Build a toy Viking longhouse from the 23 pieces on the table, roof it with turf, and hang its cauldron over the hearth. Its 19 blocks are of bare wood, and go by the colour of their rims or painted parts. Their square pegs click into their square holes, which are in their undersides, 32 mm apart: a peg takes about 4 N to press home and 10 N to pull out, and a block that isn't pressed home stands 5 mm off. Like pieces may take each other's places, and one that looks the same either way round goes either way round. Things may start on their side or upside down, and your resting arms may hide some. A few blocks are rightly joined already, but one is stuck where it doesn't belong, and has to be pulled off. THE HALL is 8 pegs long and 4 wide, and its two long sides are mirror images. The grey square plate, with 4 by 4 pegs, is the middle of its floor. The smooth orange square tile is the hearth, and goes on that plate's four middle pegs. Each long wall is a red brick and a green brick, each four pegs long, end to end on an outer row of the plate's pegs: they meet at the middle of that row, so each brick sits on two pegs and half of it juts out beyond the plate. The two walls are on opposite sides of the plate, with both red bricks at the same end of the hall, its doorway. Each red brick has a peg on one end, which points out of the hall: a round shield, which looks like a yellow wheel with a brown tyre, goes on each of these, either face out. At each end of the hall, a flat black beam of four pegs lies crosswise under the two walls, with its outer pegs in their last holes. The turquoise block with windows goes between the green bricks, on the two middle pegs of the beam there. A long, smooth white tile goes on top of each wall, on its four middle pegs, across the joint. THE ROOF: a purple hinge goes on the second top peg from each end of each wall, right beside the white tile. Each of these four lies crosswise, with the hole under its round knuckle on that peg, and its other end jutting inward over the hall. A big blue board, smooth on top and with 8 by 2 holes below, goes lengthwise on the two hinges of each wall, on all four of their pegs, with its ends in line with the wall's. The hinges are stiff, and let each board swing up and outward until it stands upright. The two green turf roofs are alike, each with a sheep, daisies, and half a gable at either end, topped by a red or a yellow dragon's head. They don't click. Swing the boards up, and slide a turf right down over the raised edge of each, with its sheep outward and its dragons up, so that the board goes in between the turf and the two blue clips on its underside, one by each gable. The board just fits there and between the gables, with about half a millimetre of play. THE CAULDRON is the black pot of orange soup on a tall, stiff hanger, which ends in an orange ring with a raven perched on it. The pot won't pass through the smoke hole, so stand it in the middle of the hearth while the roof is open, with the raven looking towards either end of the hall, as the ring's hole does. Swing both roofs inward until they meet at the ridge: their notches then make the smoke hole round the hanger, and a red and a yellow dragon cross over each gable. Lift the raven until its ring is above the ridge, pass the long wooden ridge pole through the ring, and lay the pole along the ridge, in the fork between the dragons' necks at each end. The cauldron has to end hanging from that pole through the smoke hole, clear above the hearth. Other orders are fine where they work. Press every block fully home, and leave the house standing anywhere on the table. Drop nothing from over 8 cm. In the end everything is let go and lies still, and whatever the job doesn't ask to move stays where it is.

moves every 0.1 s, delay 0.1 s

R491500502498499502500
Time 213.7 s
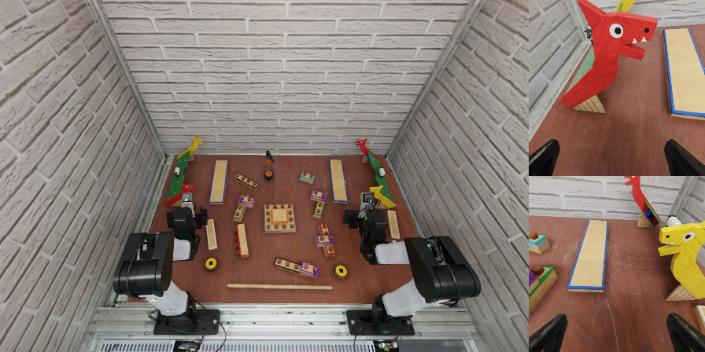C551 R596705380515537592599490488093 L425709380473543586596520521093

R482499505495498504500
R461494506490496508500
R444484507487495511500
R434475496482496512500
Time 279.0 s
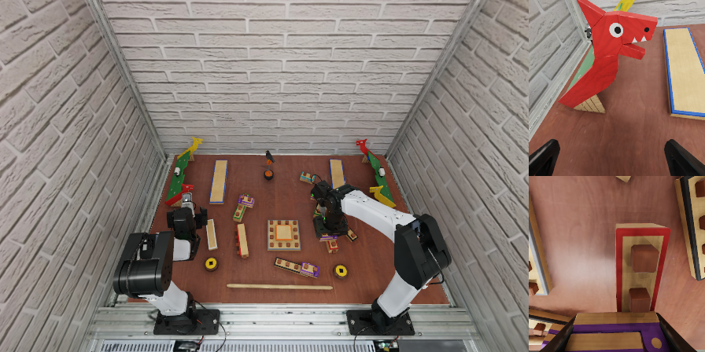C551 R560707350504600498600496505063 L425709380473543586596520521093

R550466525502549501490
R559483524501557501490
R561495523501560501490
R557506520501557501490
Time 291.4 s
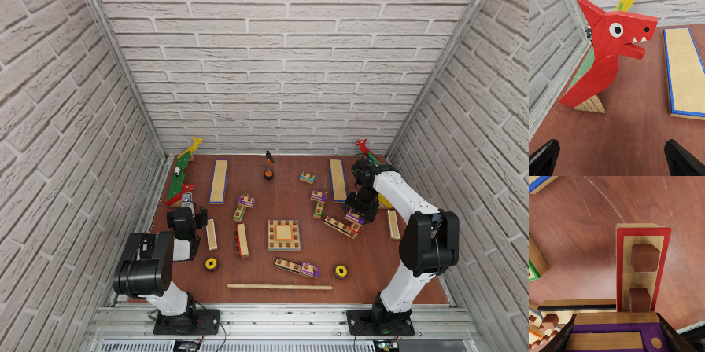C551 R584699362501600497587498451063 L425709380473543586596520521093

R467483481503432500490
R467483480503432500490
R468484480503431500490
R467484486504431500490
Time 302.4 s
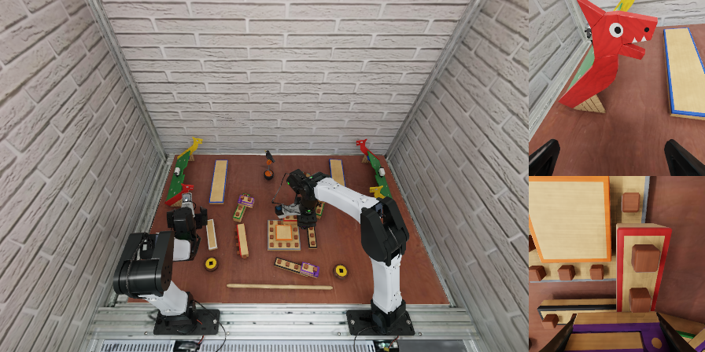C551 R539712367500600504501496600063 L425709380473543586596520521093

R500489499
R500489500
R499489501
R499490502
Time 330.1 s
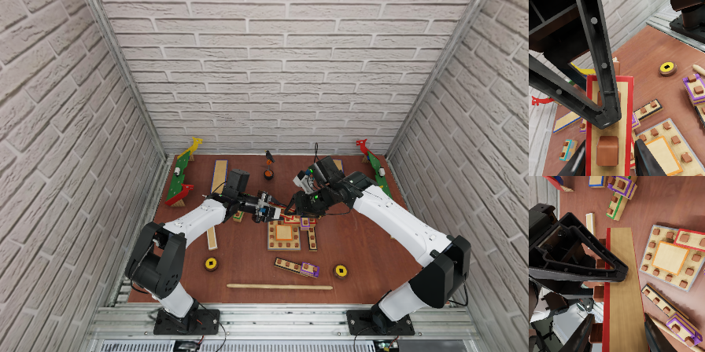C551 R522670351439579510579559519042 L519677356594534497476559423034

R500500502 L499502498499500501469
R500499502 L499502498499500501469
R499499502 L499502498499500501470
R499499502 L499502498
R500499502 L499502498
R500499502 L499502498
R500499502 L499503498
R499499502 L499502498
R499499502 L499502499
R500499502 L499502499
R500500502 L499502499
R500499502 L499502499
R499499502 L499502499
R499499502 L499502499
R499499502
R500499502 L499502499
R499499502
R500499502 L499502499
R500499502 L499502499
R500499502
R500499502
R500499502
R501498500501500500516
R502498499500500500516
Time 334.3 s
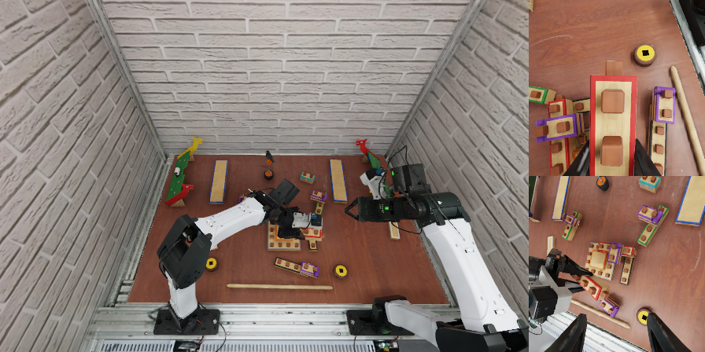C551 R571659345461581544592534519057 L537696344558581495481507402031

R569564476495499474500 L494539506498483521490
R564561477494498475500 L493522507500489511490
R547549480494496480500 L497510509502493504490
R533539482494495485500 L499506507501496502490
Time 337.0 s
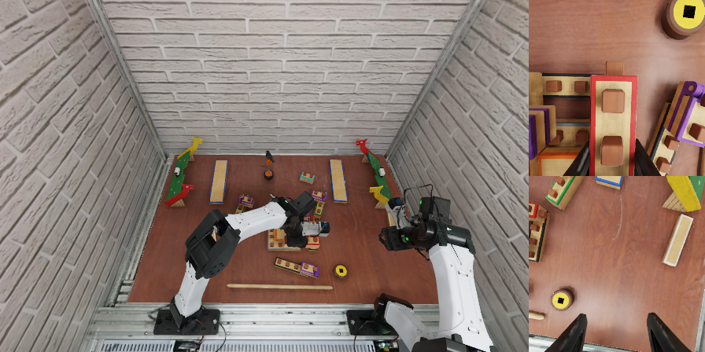C551 R601682336494590544599498516057 L537712344536593499497499400031

R497504496 L502499502
R497504496 L502499502
R497504496 L502499502
R497504496 L502500502
R497504496 L502502503501500499490
R497504496 L502504503
R497503496 L502505503501500498490
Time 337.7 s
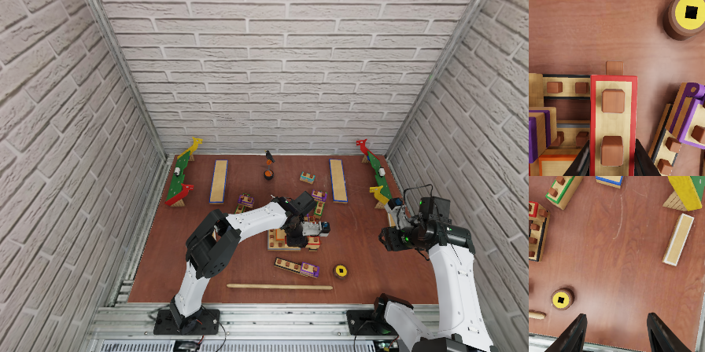C551 R601682336494590544599499516057 L537712345537593499497500400031

R497503497 L501507502
R498502498 L500510501
R498501499 L497513500
R498501499 L496515499
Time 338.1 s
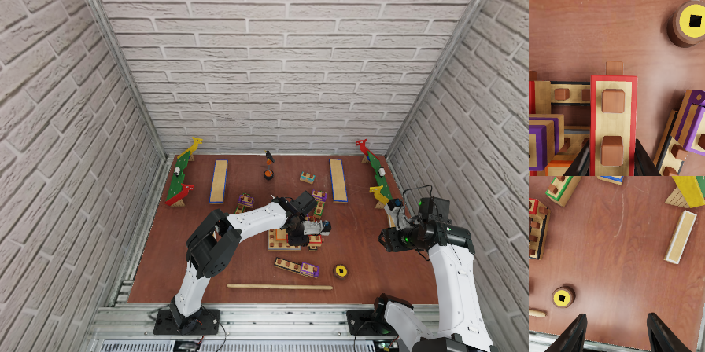C551 R601682336494590543599499516057 L539712346539592501497502400031

R498501499 L495514498
R498501499 L495511498
R498501500 L495509498
R498501500 L495507498
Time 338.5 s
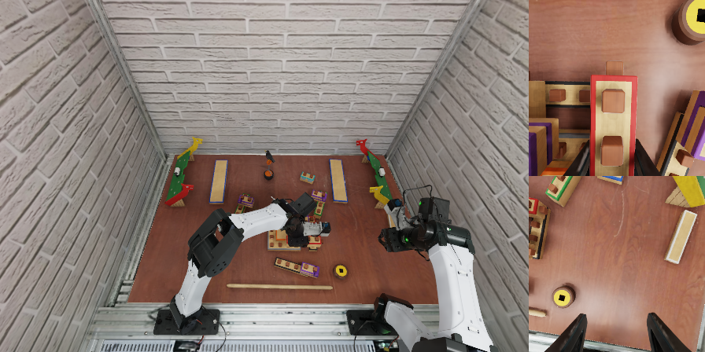C551 R601682336494590542599499516057 L539715346539592501498502400031

L495507498
L495507497
L495507497
L495507497
L495507497
L495507497
L495507497
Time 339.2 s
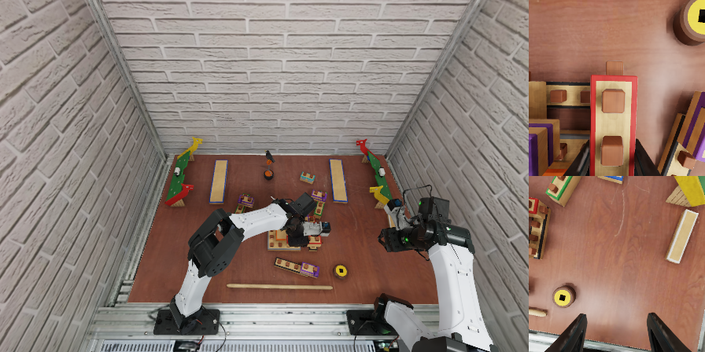C551 R601683336493591542599500516057 L539715346539592501498502400031

L495506497
L497504498
L499501499
hold
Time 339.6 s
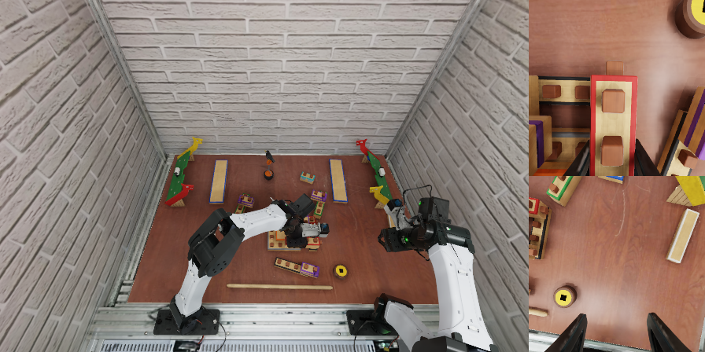C551 R600683335493591542599500516057 L538717346538593500498501400031

hold
L500500499500500499490
hold
L499501499
L500500500
L500501500
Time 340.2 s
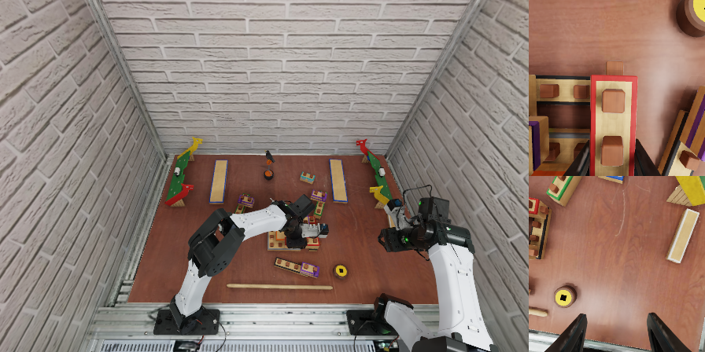C551 R600683335493591542599500516057 L537717346538593500498501400031

L500502500
L500503499
L500503499
L500503500
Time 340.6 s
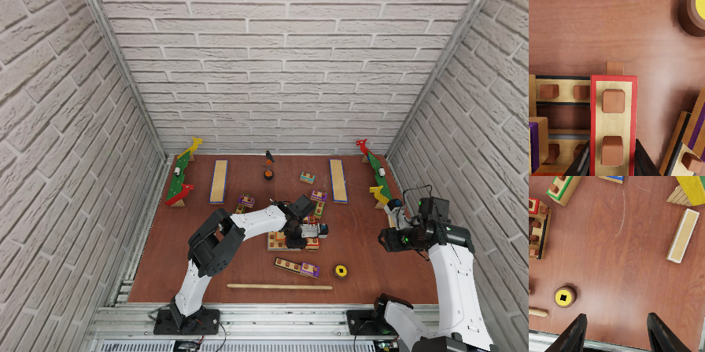C551 R600683335493591542599500516057 L537718346538592501498501400031

L500502499
hold
hold
hold
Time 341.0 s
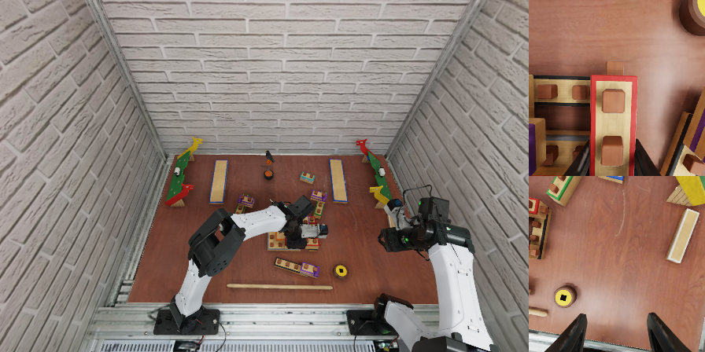C551 R600683335493591542599500516057 L537719346538592501498501400031

hold
L497504498499500502490
L494506496499500503490
L486514492497500507490
L479521489495500510490
L471529484493499515490
L463537480492499519490
L455544476490499523490
L447552471488499527490
L438559467486499531490
L430566462484499535490
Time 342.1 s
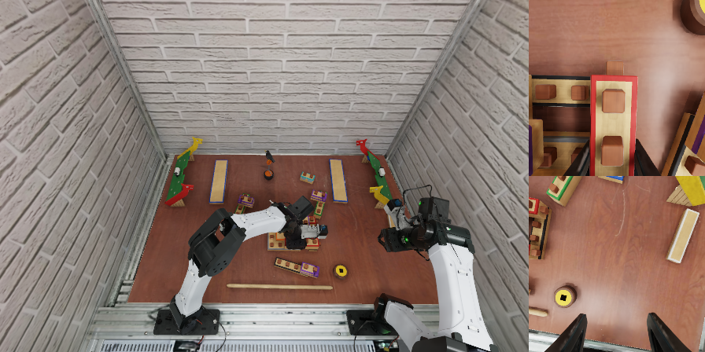C551 R600683335493591542599500516057 L537719346539592501498502400031

L423572458482499539490
L416576455481499542490
L414578454481499543490
L411580453480499545490
L412577453480499544490
L412576453481499544490
L415576454481499542490
L418575455481499541490
L425573457481499538490
L431572459482499535490
L434571459482499533490
L437571460482500532490
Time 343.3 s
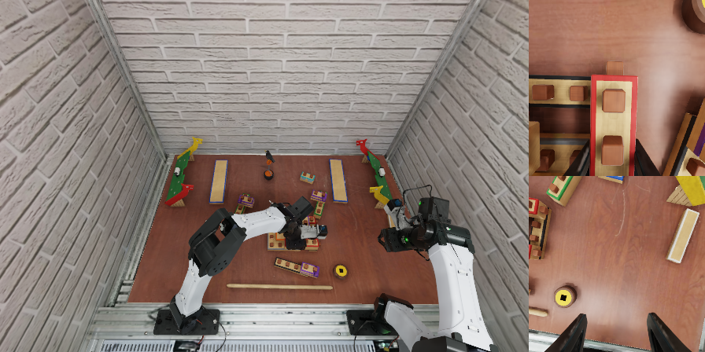C551 R600683335493591542599500516057 L537720346539592500498501400031

L436571460482500532490
L436571460483500532490
L440567462484500531490
L443563464485500529490
L452554470487500525490
L460547475489500521490
L470536481492500516490
L479525486495500511490
L487516491497500507490
L495506497499500503490
L498503499500500502490
L500500500501500501490
L500500500501500501515
L500500500501500501515
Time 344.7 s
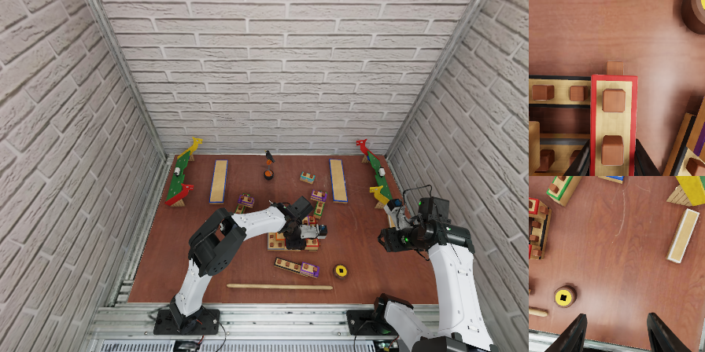C551 R600683335493591542599500516057 L537720346539592500498501400031

L500500500501500501514
hold
hold
hold
hold
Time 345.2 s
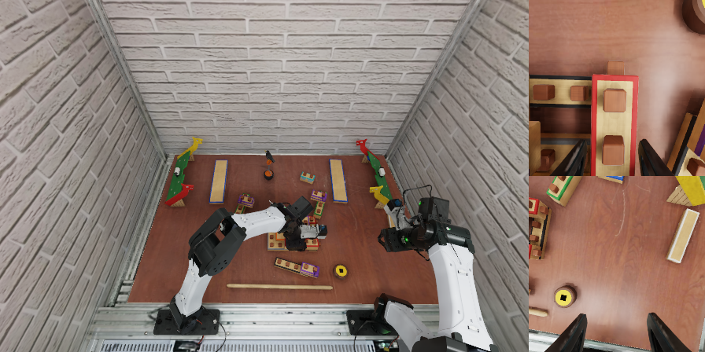C551 R600683335493591542599500516057 L537720346539592500498501400045

hold
hold
hold
hold
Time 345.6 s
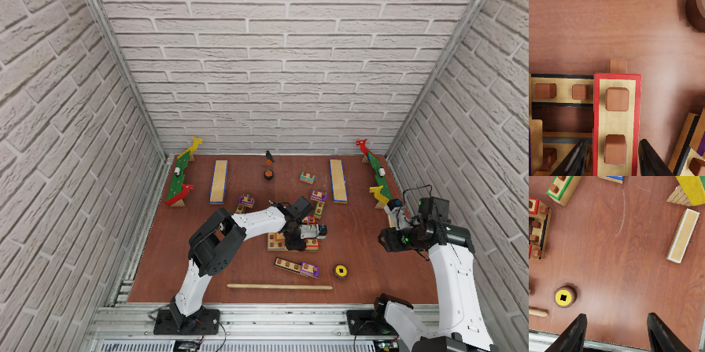C551 R600683335493591542599500516057 L537720346539592501499502400045

R492503501502495501494 L499496500
R483506501504490503494 L498492500
R461512501509478507500 L495480499
R443514502515467510500 L493467499
R429515497520457513500 L483450497503504501500
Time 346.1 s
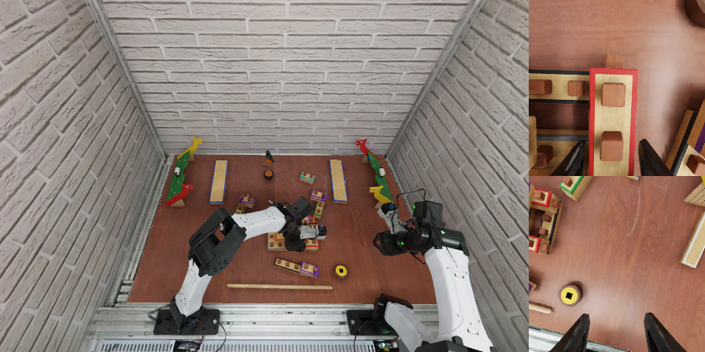C551 R594687334484590542596504527052 L536720345537593499499500400045

R423514493523453516500 L473434495506507501500
R422511485525450518500 L454425489510512502500
R422509478527448520500 L440426483513515504500
R430507474526453521500 L426437474513519508500
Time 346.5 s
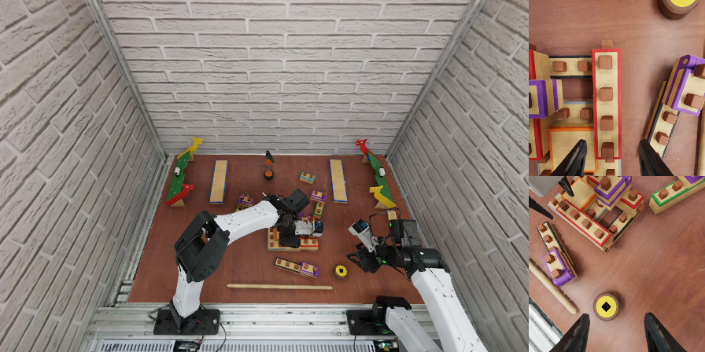C551 R572696328452578540573510568052 L528705344535593502493505400045

R438506472525457520500 L418452466511521512500
R453505482520469516500 L414465460509523515500
R465504491516479513500 L413471457509523516500
R477500502512489509500 L414477454508523515500
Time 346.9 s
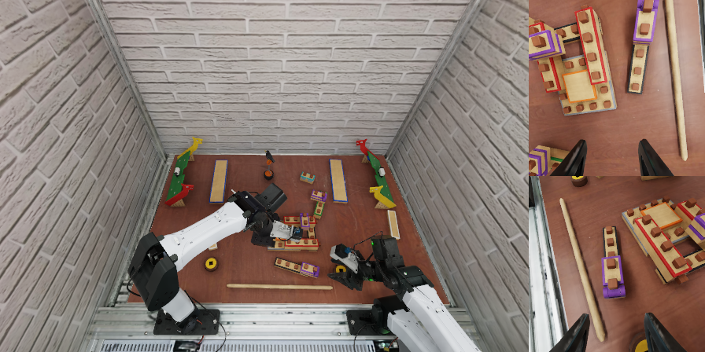C551 R555704318427563526538506592052 L506688336529595509474517405045

R484497507509494507500 L414481453507522515500
R489494509507497505500 L422489465504508512500
R492495507505498504500 L430496476501496509500
R494496504503499503500 L442502496498475502500
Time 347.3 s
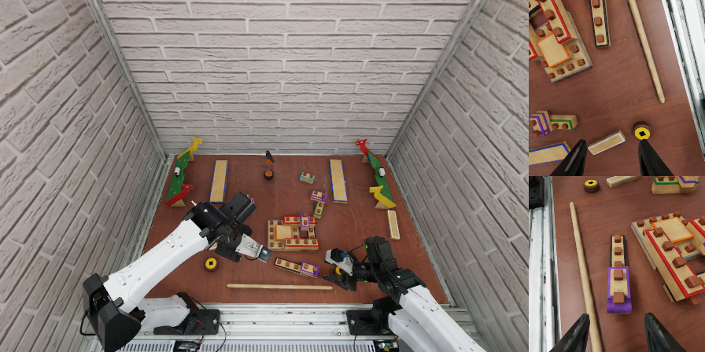C551 R551705318422558525532501595052 L481681325521597514460521411045

R495496502503499503500 L451505509496460496500
R496496502502499502500 L456505517496448491500
R497496501 L460503519497443487500
R497496501 L461501517499440483500
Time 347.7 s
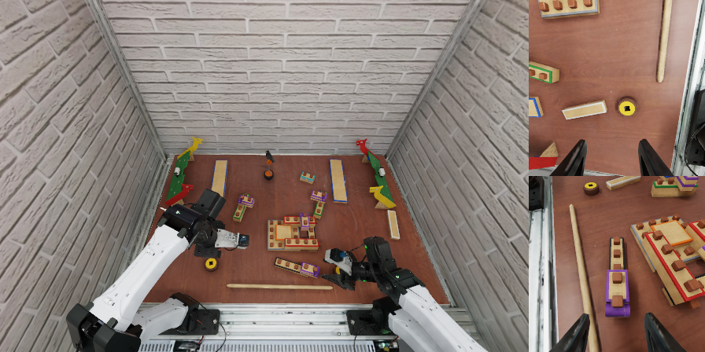C551 R550705319422557526532500595052 L463682329514597519500519402045

R497496501 L462500517501439481500
R497496501 L461499514503439480500
R497496501 L461499512504439480500
R497496501 L462498509506442481500
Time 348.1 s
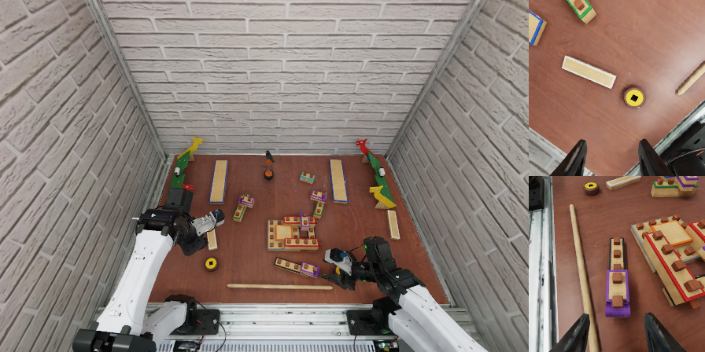C551 R550705319422557526532500595052 L448684334512595527562515423045

R497496501 L464498508507444481500
R497496502 L473497506507456484500
R497496502 L481497505506467487500
R498496502 L493496504505481491500
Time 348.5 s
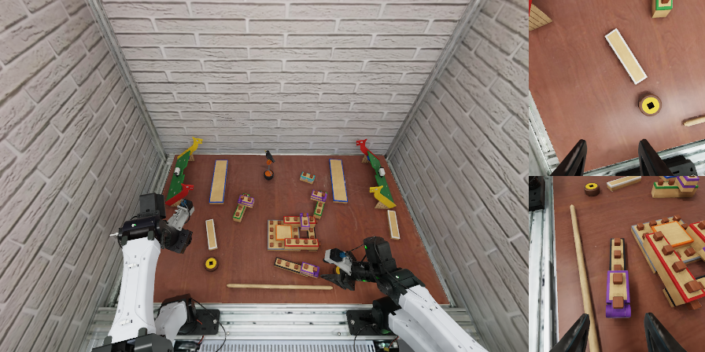C551 R550705319421556526531500595052 L435684336506593536595506469045

R498497501 L500496503505490494500
R499497501 L504496502504496496500
R499497501 L504497501504498497500
R499497501 L504497501504499498500
